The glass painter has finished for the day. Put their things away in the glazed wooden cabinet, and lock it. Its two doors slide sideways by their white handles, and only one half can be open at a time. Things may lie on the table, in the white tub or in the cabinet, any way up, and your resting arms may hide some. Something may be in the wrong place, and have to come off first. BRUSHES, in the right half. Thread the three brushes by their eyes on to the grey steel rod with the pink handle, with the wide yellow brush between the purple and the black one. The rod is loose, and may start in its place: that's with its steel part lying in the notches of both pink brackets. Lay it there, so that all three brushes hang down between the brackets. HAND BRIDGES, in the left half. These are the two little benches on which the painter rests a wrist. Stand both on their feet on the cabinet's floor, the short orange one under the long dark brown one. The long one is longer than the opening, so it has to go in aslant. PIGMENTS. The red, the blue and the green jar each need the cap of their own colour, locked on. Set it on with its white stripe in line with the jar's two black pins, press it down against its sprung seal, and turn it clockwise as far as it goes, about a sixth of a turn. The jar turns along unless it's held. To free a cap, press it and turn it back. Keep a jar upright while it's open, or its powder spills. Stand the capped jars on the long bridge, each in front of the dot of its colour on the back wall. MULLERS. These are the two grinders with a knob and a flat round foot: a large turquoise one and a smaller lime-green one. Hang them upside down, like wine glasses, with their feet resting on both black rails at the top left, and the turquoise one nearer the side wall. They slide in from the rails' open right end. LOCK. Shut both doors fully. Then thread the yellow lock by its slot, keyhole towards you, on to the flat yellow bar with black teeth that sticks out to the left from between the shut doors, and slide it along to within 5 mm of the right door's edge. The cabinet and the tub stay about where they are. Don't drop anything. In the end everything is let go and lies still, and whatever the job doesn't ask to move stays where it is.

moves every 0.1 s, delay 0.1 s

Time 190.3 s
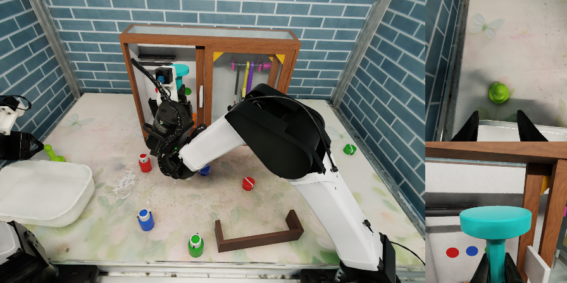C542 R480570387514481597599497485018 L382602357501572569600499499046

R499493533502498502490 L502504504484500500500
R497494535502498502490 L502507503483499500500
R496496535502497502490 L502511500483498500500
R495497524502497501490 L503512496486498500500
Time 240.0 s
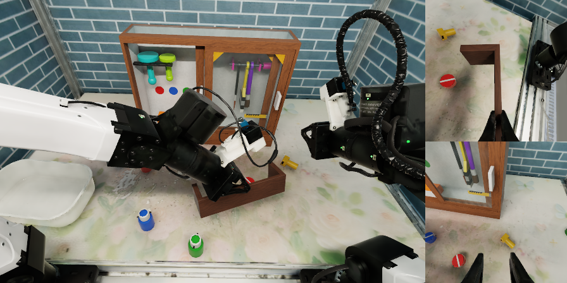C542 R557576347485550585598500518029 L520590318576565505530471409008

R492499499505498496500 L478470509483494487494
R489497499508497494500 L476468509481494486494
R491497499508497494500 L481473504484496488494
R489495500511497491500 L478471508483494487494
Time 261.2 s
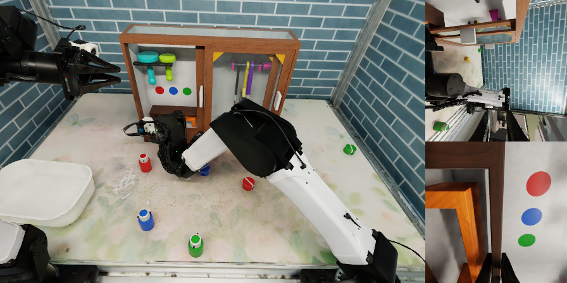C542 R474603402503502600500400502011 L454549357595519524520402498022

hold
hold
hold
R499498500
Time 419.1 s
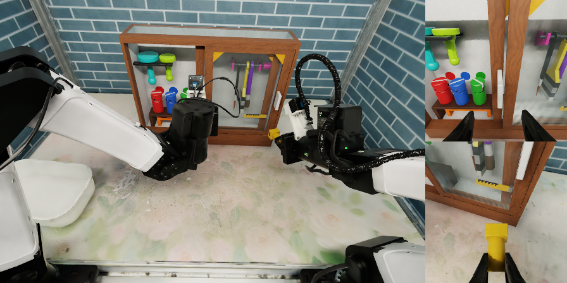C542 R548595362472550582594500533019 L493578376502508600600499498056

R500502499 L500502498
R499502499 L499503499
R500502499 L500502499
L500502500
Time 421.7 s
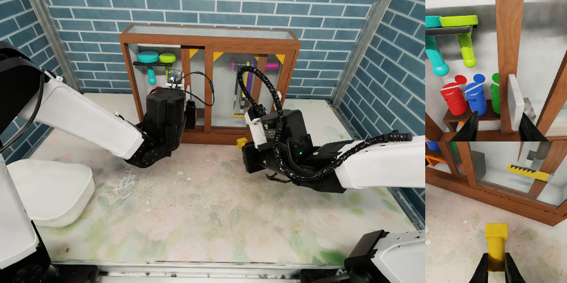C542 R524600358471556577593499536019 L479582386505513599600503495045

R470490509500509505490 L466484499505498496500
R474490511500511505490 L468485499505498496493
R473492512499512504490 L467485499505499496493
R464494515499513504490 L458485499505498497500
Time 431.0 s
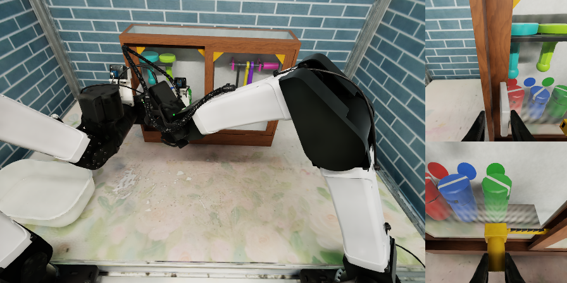C542 R481597385499549587600500501018 L449579387502510599600500498031

R507501499500503497490
R506501499500502497490
R506500499500502498490
R506500499500502498490
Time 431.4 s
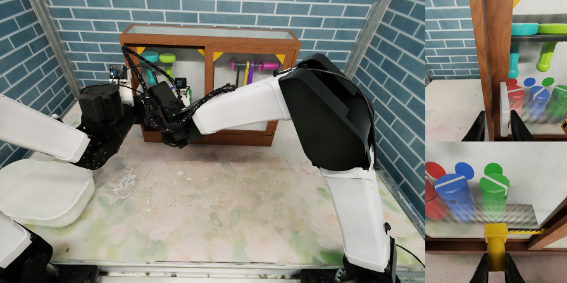C542 R482597385501549587600499500018 L449579387502510599600500498031

R505500499
R504500499
R502500499
hold
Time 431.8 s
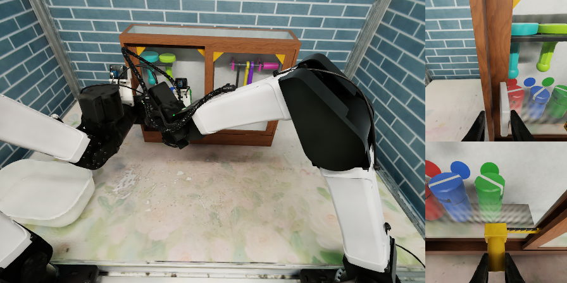C542 R483597385503549587600496499018 L449579387502510599600500498031

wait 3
L499500500
hold
R500495500500499502490 L498500500
R500491500501499503490 L498500500
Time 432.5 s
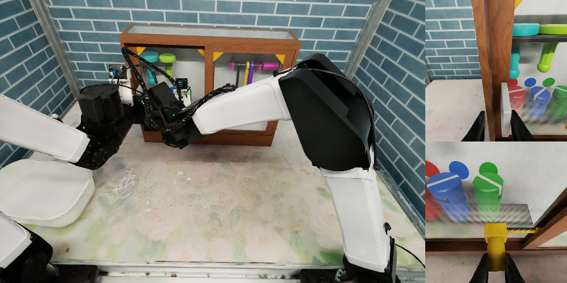C542 R483597385503549587600497498018 L449579387502510600600500498031

R500492499501499504490 L497500500
R501492499501498504490 L497501500
R505492499501498505490 L497502499
R509492499500498505490 L495502499
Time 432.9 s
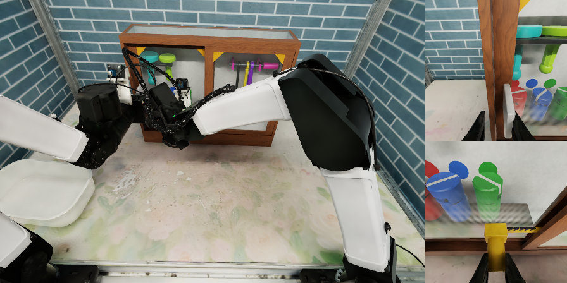C542 R484597385503548587600497498018 L448579387502509600600499498031

R512492499500498505490 L495502499
R512492499500498505490 L495502500
R512492499500497506490 L494502500
R511492499500497506490 L494502500
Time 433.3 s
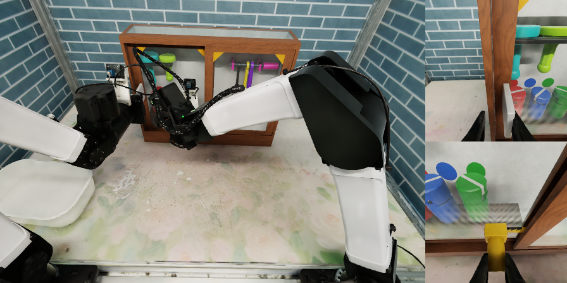C542 R488597385503548587600499497018 L448579387504509599600499496031

R511492499500497506490 L494502500
R509492499501497505490 L494502500
R506492499501496505490 L494502500
R504492499501496505490 L494502500
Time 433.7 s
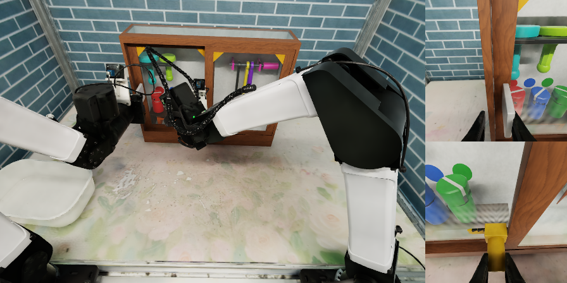C542 R493597384502549587600503496018 L448579387505509599600499495031

R504492499501497503490 L494502500
R505492499 L494502499
R506496499500499500490 L494502499
R507500500499500498490 L494502499
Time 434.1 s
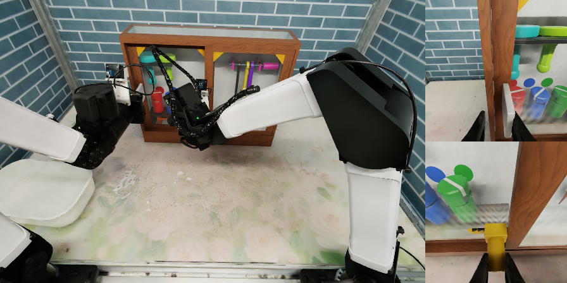C542 R493597384499548588600505498018 L448579387506509599600499495031

R507500500 L494502500
R507500500 L494502500
R506499500 L494502500
R506499499 L495502500
R504501498 L495502500
R502504498498500497490 L495502500
R501504498498500497490 L495502500
R501504498498500497490 L495502500
R500504499498500497490 L495502500
R499504499498500497490 L495502500
R499502499 L495502500
R500499500499500499490 L495502500
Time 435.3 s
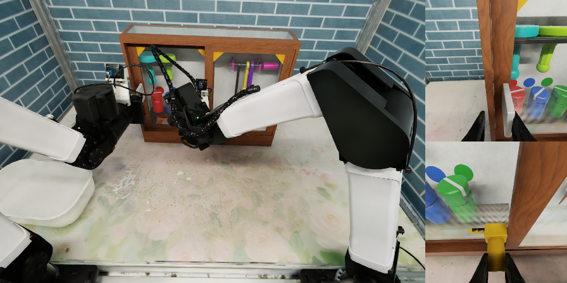C542 R493597384499549587600505498018 L448579387506509599600499494031

L497503500499497501500
L498503500499497501500
L499503500499497501500
L500503500499497501500
L501503500499497501500
L502503500499497501500
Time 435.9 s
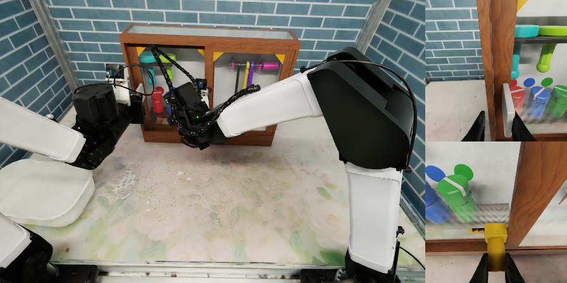C542 R493597384499549587600504498018 L448579387506509599600499494031

L503503500499497501500
L504502500
L503502500
L502502501500499500500
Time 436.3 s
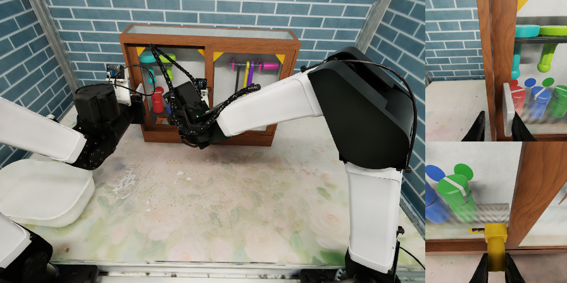C542 R493597384499550587600504498018 L448579387504509600600500496031

L503502501
L503502501
L503502501
L503502501
L503502501
L503502501
L503502501
L502502501
L502502501
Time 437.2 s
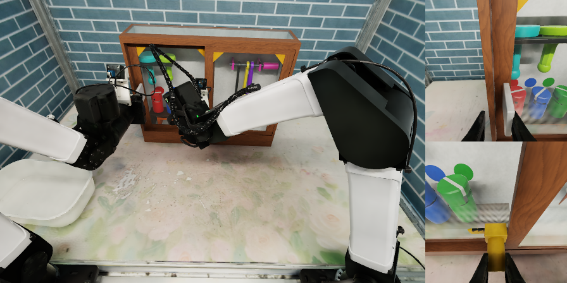C542 R493597384499550587600504498018 L448579387503509600600500497031

L502502501
L503502501
L503502501
L502502501
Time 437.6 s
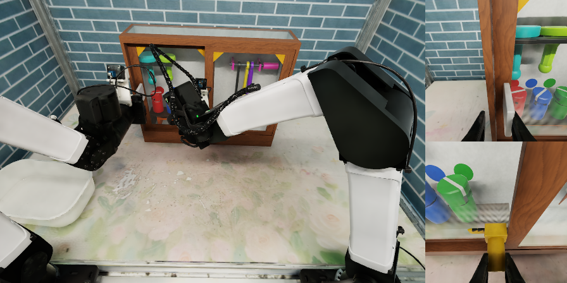C542 R493597384499550587600504498018 L448579387502508600600500498031

L502501501
L502501501
L502501501
L502501501
R500500500501501500514 L502501501
L502501501
R501500501500501500510 L502501501
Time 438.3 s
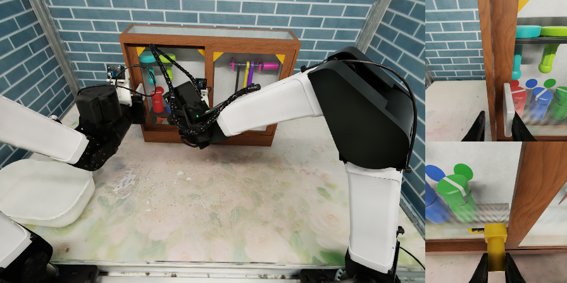C542 R494597384501549587600503497025 L448579387502508600600500498031

R497500501 L502501501
R495499498 L503501501
R495498494 L504501500
R496494488 L505500497
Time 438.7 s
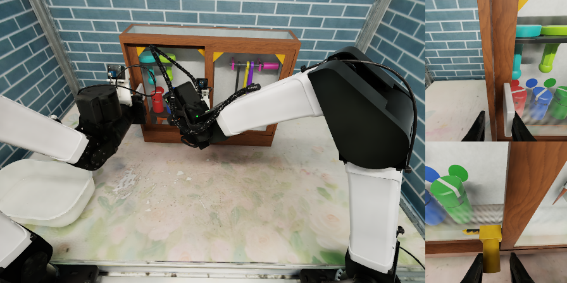C542 R494597384502549587600503496030 L448579387502509600600500498031

R497491482 L506500494
R497486476 L508500486
R499481473 L509500478
R502483475 L507500470
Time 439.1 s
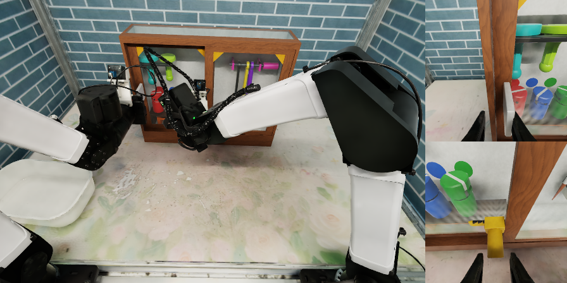C542 R493595380502549587600502497030 L448580386501510600600501499031

R504488479 L507496468
R504494483 L508492472502502498500
R504498487 L508492480502503498500
R503499489 L508494482502503498500
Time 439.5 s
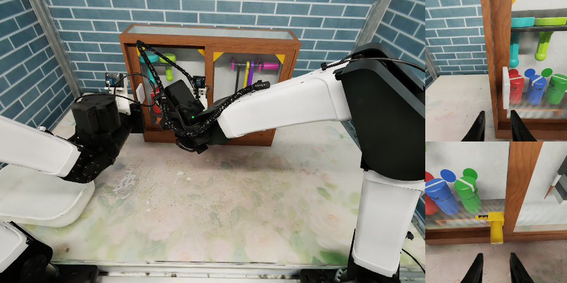C542 R493591375502549587600503496030 L448580379499511599600502500031

R503498490 L507496483502503498500
R503497491 L508497482502504498500
R502496491 L508495483502504498500
R502496492 L508494485502504498500
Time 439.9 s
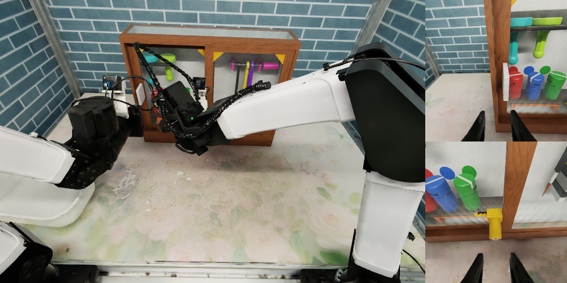C542 R493591374502549587600503496030 L448580375499511599600502501031

R502497493 L509495485502504498500
R502498494 L508497485502504498500
R502499494 L508498487502504498500
R501499494 L508496490502504498500
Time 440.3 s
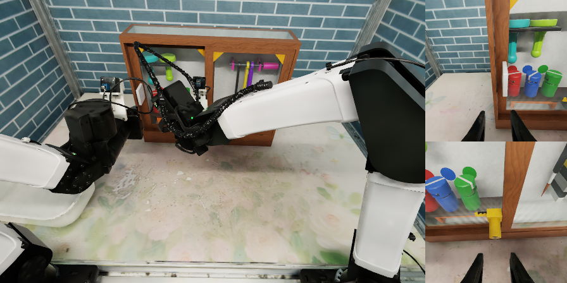C542 R493590373502549587600503496030 L448580373499511599600502501031

R500498495 L508495492502504498500
R499498498 L509495493502504498500
L509495493502504498500
R499502500 L509495493502505498500
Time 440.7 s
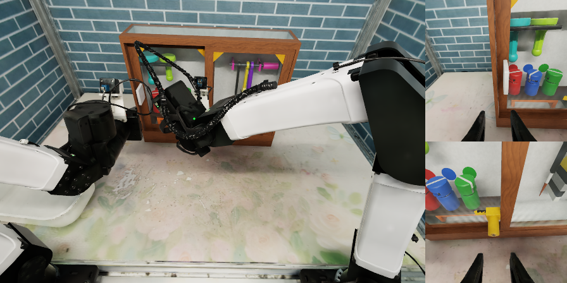C542 R494589372502549587600503496030 L448580372498511599600502501031

R498502500 L507495494502504498500
R498501500 L504497497502503499500
R498501500 L504499499
R498501500 L503499500
